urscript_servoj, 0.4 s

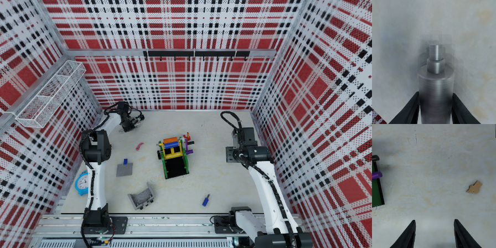R joints 2 61 63 -62 1 1, 256 -297 202, 50 1 -87, 1 -100 0, 50. L joints 0 139 118 -44 -3 63, 572 305 27, 42 4 -91, -81 -45 -39, 40. Camera -124 -71 879, 65 0 -76, 0 -100 0
servoj([0.0363, 1.0699, 1.0971, -1.0808, 0.0146, 0.0217]) # right
rq_move(118) # right
servoj([-0.0069, 2.4290, 2.0593, -0.7609, -0.0491, 1.0961]) # left
rq_move(148) # left

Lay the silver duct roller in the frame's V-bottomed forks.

rq_move(116) # right
servoj([-0.0139, 2.3948, 2.1102, -0.8448, -0.0499, 1.0894]) # left
rq_move(255) # left
